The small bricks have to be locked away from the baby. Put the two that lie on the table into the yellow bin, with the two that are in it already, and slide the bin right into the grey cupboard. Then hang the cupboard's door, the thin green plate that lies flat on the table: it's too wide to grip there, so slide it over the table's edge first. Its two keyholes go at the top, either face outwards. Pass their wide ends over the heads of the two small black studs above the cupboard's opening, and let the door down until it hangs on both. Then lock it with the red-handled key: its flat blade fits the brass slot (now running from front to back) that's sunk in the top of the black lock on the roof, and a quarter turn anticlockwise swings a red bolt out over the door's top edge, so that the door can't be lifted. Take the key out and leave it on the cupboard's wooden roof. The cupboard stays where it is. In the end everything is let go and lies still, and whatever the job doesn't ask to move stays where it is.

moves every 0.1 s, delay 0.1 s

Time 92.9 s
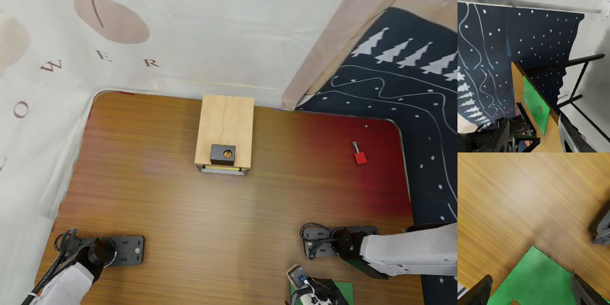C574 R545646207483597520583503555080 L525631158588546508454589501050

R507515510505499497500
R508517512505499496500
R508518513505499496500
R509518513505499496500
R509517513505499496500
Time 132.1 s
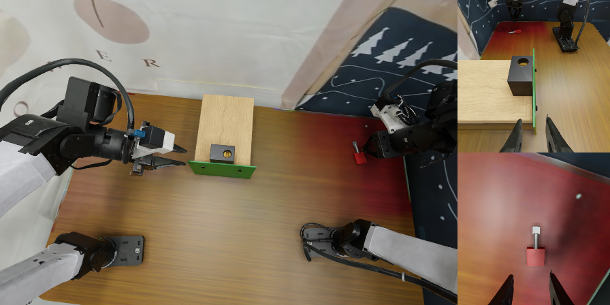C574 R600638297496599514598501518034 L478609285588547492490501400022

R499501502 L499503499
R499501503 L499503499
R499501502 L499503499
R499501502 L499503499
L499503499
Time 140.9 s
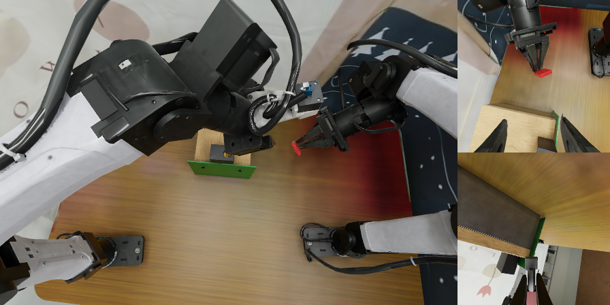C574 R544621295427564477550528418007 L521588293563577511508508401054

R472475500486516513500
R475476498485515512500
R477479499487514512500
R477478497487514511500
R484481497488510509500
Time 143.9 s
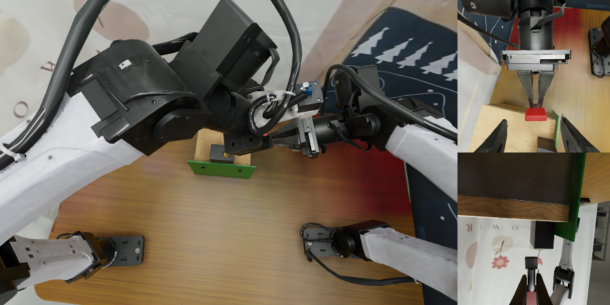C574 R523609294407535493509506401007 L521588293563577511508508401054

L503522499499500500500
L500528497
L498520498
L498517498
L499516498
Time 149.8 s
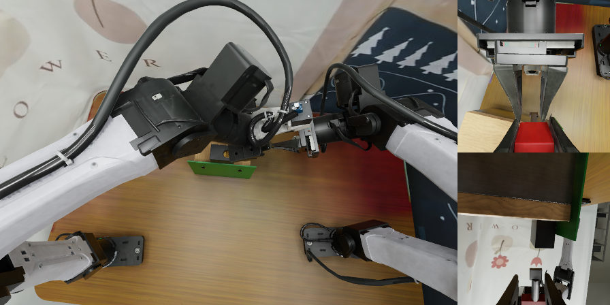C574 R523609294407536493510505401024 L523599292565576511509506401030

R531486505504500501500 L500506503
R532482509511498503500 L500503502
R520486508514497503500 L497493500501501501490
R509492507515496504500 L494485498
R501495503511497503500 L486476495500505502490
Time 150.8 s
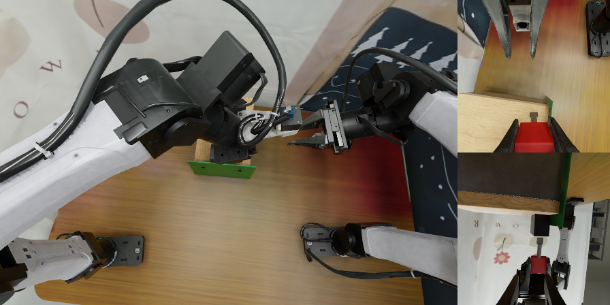C574 R534605295407536493510507401024 L514599289553585502503501400030

R500498500 L484476494502509498490
L487479495503508497490
L489483496503507497490
L491484496502506497490
L491485496502506497490
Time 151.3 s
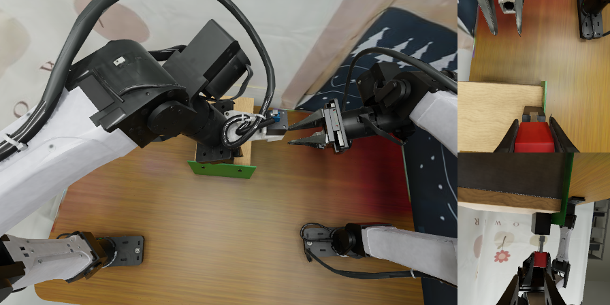C574 R534605295407535493510507401024 L508598287547588497496498400030

L492484497502505497490
L492485497501505497490
L492486497501504497490
L496486498502503496490
L498485498502503496490
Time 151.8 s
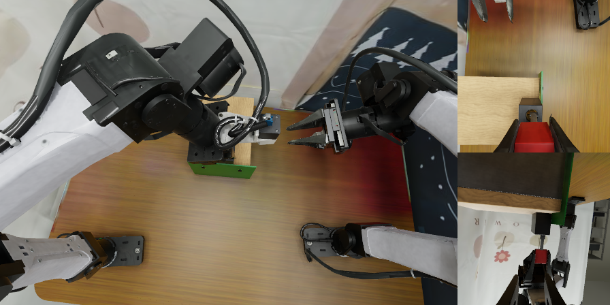C574 R534605295407535493510507401024 L505599286544589494492497400030

L499485499502502496490
L499485499502502495490
L500486499502502495490
L499486499501501495490
L500487499501501496490
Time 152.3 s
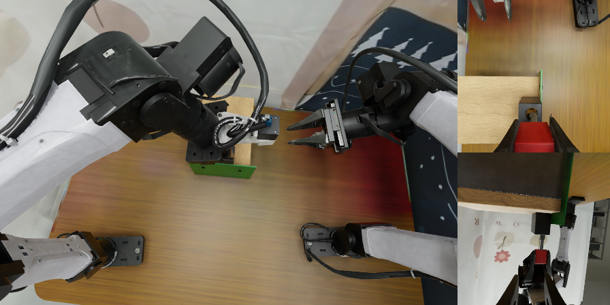C574 R534605295407535493510507401024 L504598286544589494490498400030

L500489499501501496490
L501494498
L500498499
hold
hold
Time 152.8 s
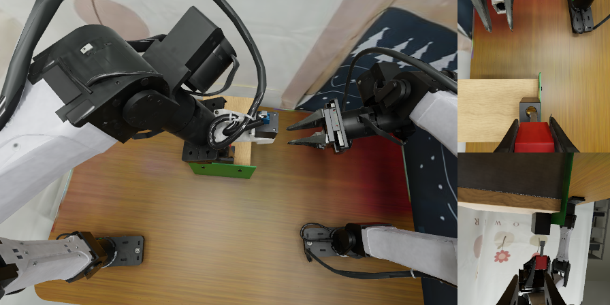C574 R534605295407535493510507401024 L504594286548588494489499401030

L500502501
L500502500
L500502501
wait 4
L499505501500500502490
L498508502
L498508502
L498511502500500504490
L497514502499500504490
L497516502499500504490
L497519501499500504490
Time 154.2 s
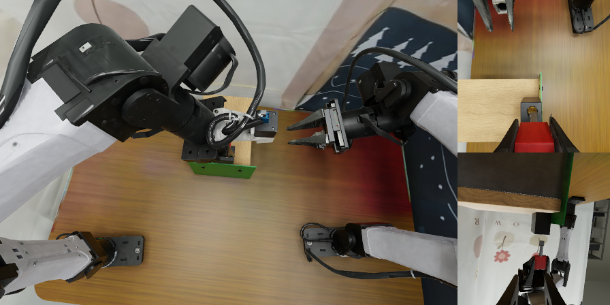C574 R534605295407535494510508401024 L504594286548587494489500401030

L497518501499500504490
L497514501499500504490
L497511501500500504490
L497511501500500503490
L497511501500499503490
L497511501499499504490
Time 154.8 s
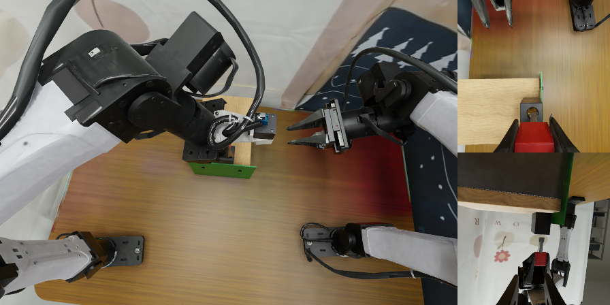C574 R534605295407535494510508401024 L504596286548588494488500401030

L497508501500499503490
L499505501
L499505500
L500503500
L500503499
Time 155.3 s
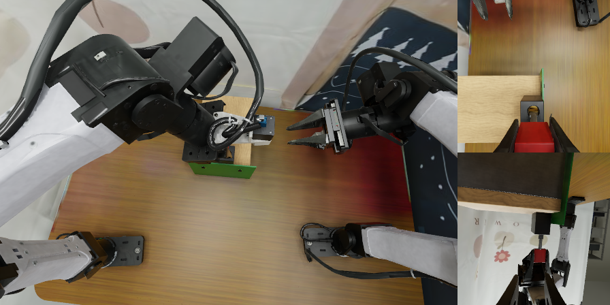C574 R534605295407535494510508401024 L503598287546589495489500401030

L501502499
hold
hold
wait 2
L500502499500500499490
L499504499500499497490
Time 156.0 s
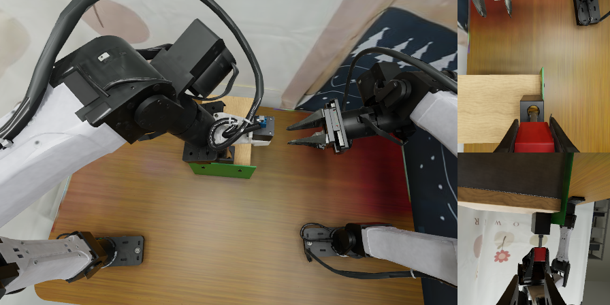C574 R534605295407535494510508401024 L503599287545589495489500401030

L498505498
L498501496
L498498497
L498498497
L499500498
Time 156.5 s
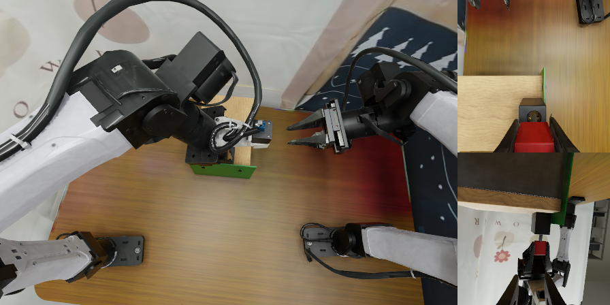C574 R534605295407535494510508401024 L503603287546589495489500401030

L500502499
L500502499
L500502499
L499502499
L499502499
L499502499
L499502499
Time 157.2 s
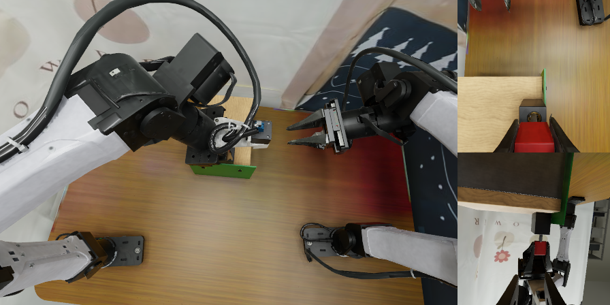C574 R534605295407535494510508401024 L504603287547588495490500401030

L499502499
L500502499
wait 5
L500501499499493501490
L500501500499485501490
L499501501499479501490
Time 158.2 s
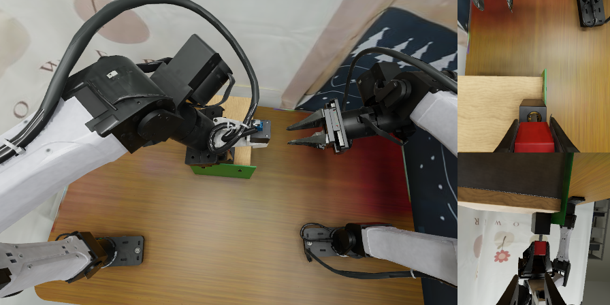C574 R534605295407535494510507401024 L503603287549587496493500400030

L499501501500475502490
L499501501500474503490
L499501502500473503490
L499501502500472502490
L498501502500472502490
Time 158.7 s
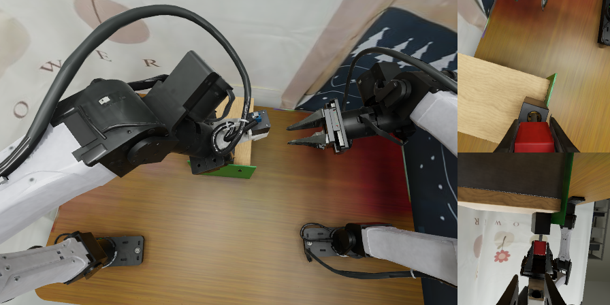C574 R534605295407535494510507401024 L503603287548587510522499402030

L498501502500472502490
L498501502500472502490
L498501502500472502490
L498501502500471501490
L498500502500471501490
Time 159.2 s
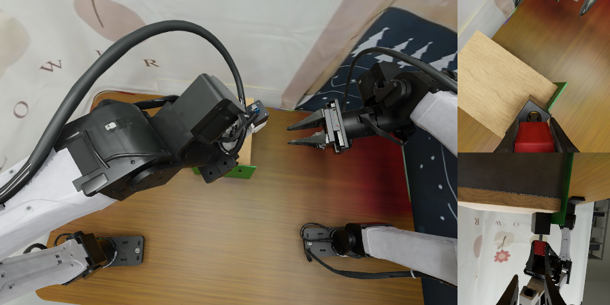C574 R534605295407535493510507401024 L502603287541588525552500415030

L498500502501471501490
L498500502501472501490
L498500502500472501490
L499500502500472501490
L499500502500472501490
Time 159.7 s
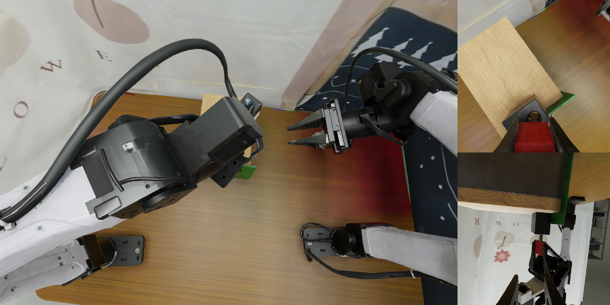C574 R534605295407535493510507401024 L502603287531588537577500436030

L499500502500472501490
L499500502501472501490
L500499502501472501490
L500499502502472501490
L500499502502472500490
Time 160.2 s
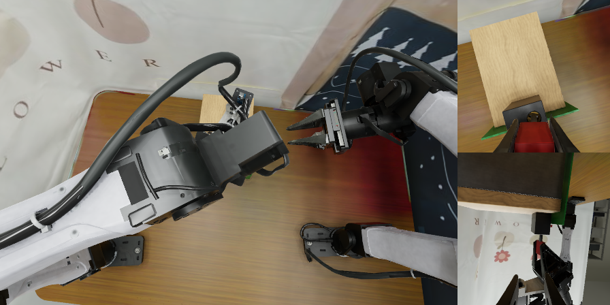C574 R534605295407535493510507401024 L502603287517588543593500462030

L500500501502472500490
L500500501502472500490
L500500501502472500490
L500500501502480500490
L500500501502488499490
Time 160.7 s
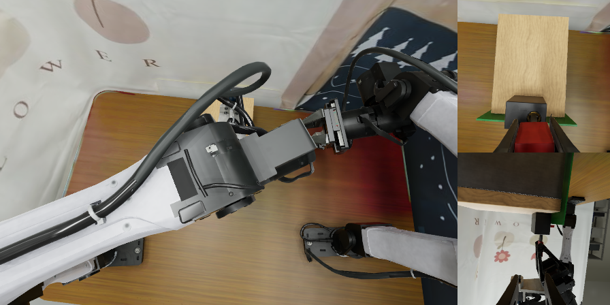C574 R534605295407535493510507401024 L501603286500589546600501498030

L501500501502495500490
L501500501502498501490
L500500500502498502490
L500500500502498502490
hold
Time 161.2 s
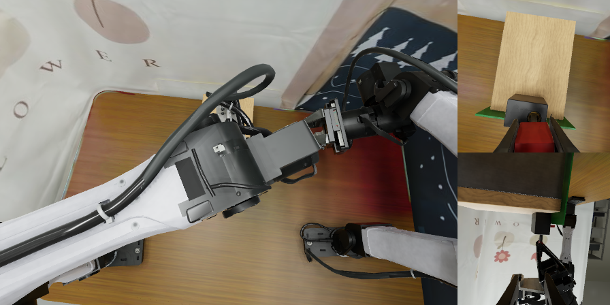C574 R534605295407535493510507401024 L501603286498588547600500505030

hold
hold
hold
hold
hold
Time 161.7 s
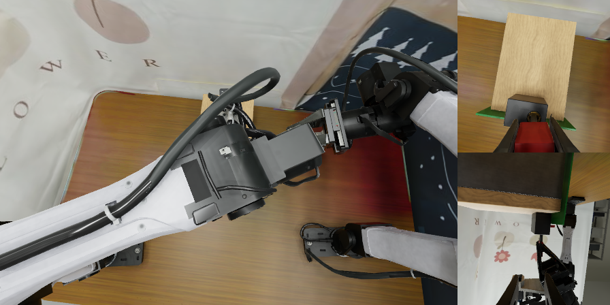C574 R534605295407535493510507401024 L501603286496588548600502505030

hold
L501499502500503500490
L503497503500507500490
L503495503500508500490
L504492502500510500490
L504489502500509500490
L504486501500509499490
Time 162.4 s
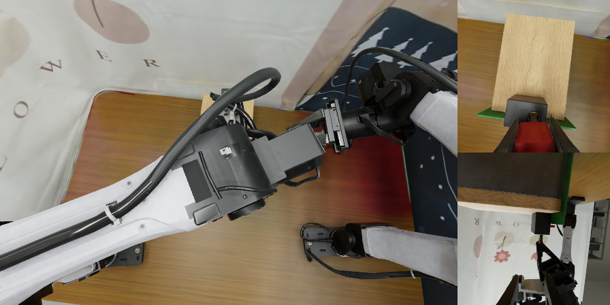C574 R534605295407535493510507401024 L502603286496588548600503503030

L504482501500508499490
L504479501500508498490
L503472500500507497490
L501467500500507497490
L501471500501506497490
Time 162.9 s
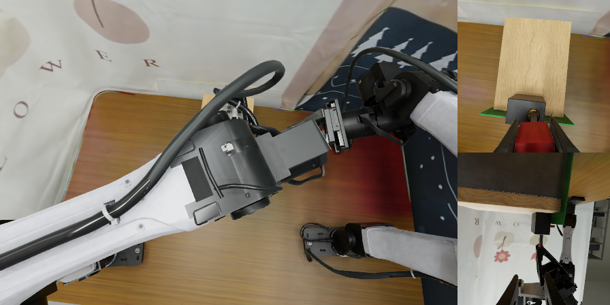C574 R534605295407535493510507401024 L502600286496588547600504500030

L502479501501506497490
L501486501501506498490
L501487501501506498490
L501486501501506498490
L501486501501506498490
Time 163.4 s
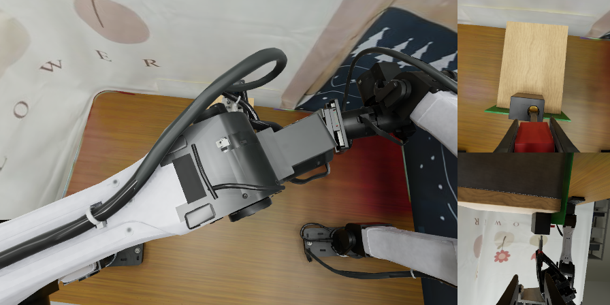C574 R534605295407535493510507401024 L502597286497588547600504500030

L501487500501505498490
L500489500500504498490
L499491500500502498490
L498492500
L498493500
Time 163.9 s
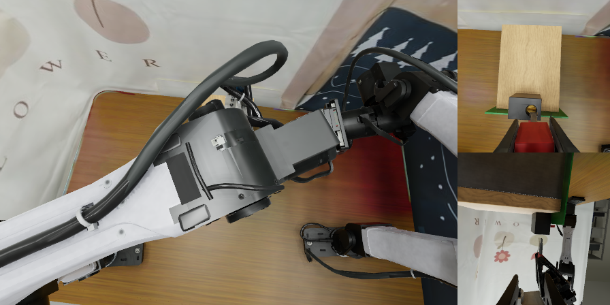C574 R534605295407535493510507401024 L503595286499588547600504494030

L498496500
L499498500
hold
hold
hold
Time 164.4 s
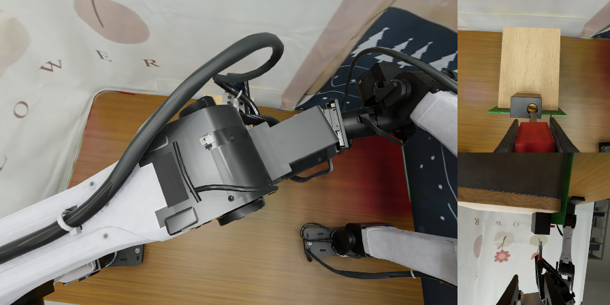C574 R534605295407535493510507401024 L502594286501588548600502494030

hold
L500501504504506497490
L501502507507513495490
L495503507509519496490
L493505506509522499490
L493510506510524501490
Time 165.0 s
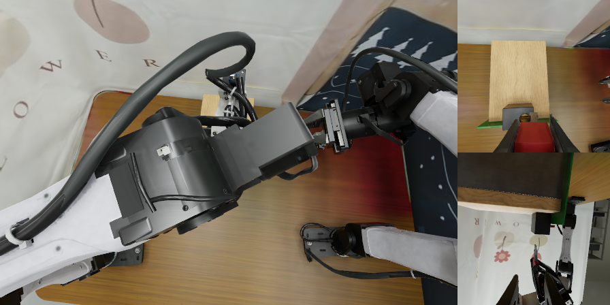C574 R534605295407535493510507401024 L504592289517582555598491484030

L495514506510525502490
L495518507509526503490
L496520508509526503490
L498523510510527503490
L499526509510528502490
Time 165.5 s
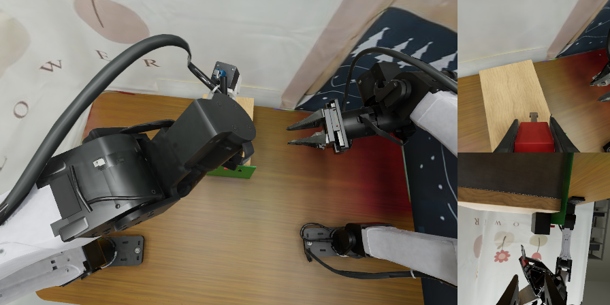C574 R534605295407535493510507401024 L502593296539569561589487457030

L500529510509528502490
L501531510509529502490
L503532510509529501490
L504533509509530500490
L505532507508529500490
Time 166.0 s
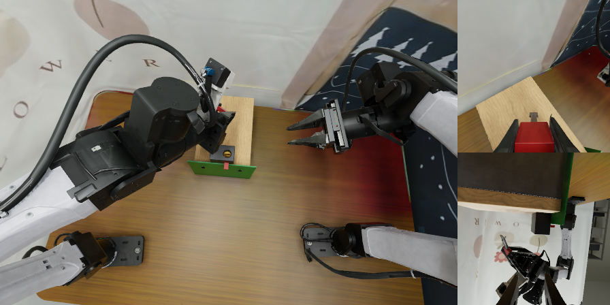C574 R534605295407535493510507401024 L500598307559555559574492434030

L507534504506527501490
L508536500504524501490
L507531494501518502490
L506527493501516501490
L506523495501514500490
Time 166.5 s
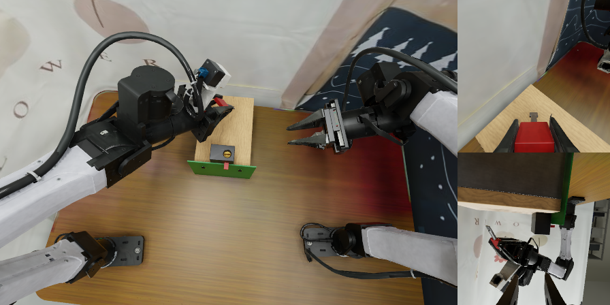C574 R534605295407535493510507401024 L500603313573546550557498418030

L504526498500513501490
L503528497499512501490
L503526497500511501490
L503524496500511500490
L502524495499510501490
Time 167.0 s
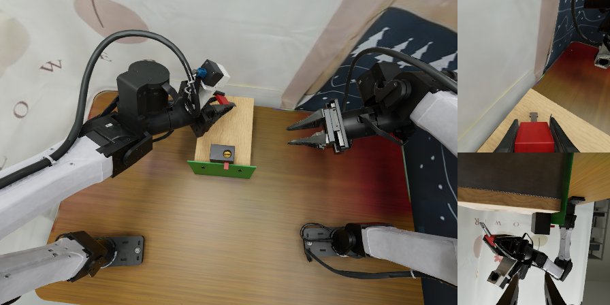C574 R534605295407535493510507401024 L501605316579542544548501412030

L502523494498508501490
L502521492498506502490
L502520492497505502490
L502520492497504502490
L502520492497504502490
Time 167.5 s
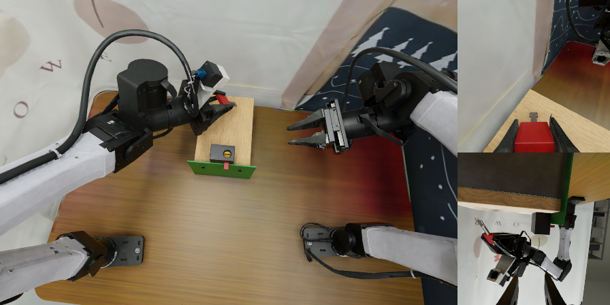C574 R534605295407535493510507401024 L501606317581541541544502410030

L501520493497504502490
L501516494497503501490
L501508496
L501502498
hold
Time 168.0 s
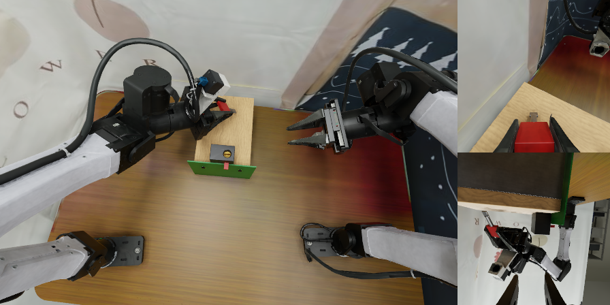C574 R534605295407535493510507401024 L501611315582543537541501409030

hold
hold
L500505500500500500509
L499509500
L495513498
L491514496
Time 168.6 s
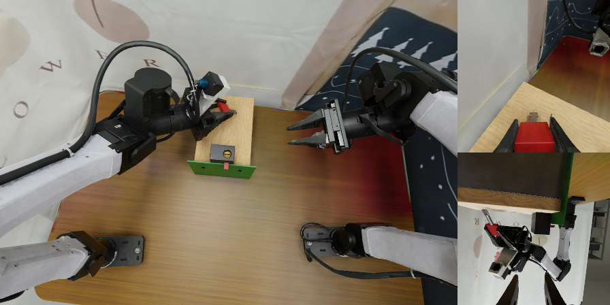C574 R534605295407535493510507401024 L501612315583542537541501409030

L492509497
L491513496498499502500
L490516496498498503500
L489518495497498503500
L490517496496498503500
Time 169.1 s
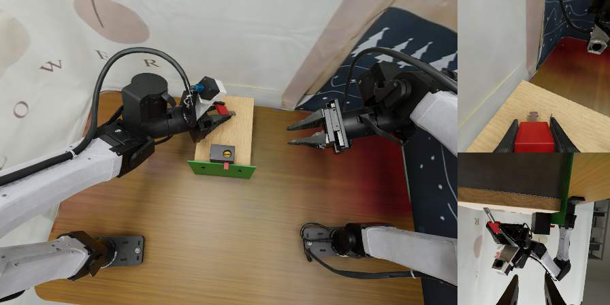C574 R534605295407535493510507401024 L500613314584539537539502408031

L490519496496498504500
L490521496496498504500
L490523496496498504500
L489525496495497504500
L490523496495497504500
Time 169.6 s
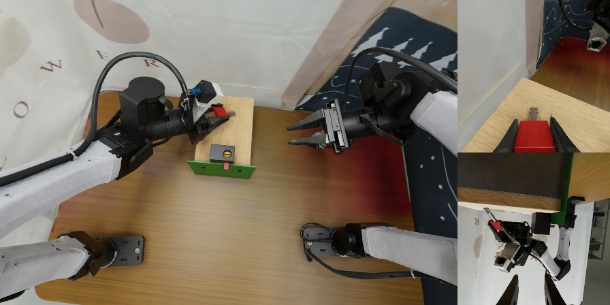C574 R534605295407535493510507401024 L499615313585538537539503408031

L491522497495497504500
L493520497495498505500
L493519498495498505500
L494518498495498504500
L494518498495497504500
